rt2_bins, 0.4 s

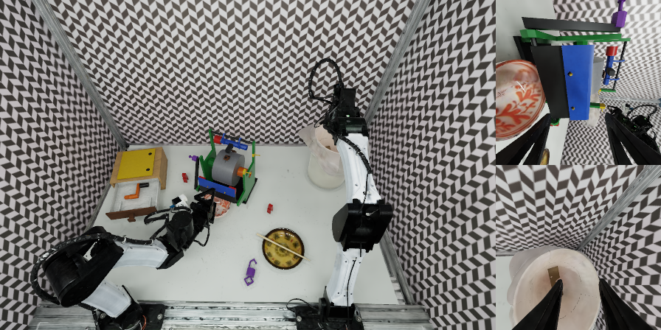R 556 -392 337, 75 -43 -50, -21 -88 43, 50. L 345 71 149, 91 -39 -14, 13 -7 99, 76. Camera -103 -68 887, 63 2 -78, 1 -100 -1

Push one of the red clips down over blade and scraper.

0 128 128 128 128 128 128 117 128 128 129 128 128 128 50
